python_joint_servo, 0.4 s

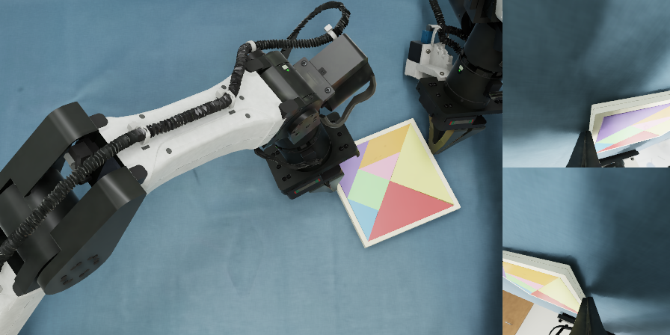R joints 5 124 86 -78 -14 -15, 292 -246 19, -44 20 -87, 20 -93 -32, 0. L joints -52 131 99 -47 23 -77, 241 -106 14, -20 -38 -90, 41 -87 27, 0. Camera 2 1 853, 30 -1 -96, 0 -100 1
right.servo_j([0.082, 2.173, 1.507, -1.354, -0.239, -0.257])
right.gripper.move(0.000)
left.servo_j([-0.910, 2.288, 1.725, -0.818, 0.395, -1.337])
left.gripper.move(0.000)

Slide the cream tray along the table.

right.servo_j([0.191, 2.122, 1.541, -1.307, -0.413, -0.052])
left.servo_j([-0.819, 2.184, 1.667, -0.808, 0.453, -1.130])
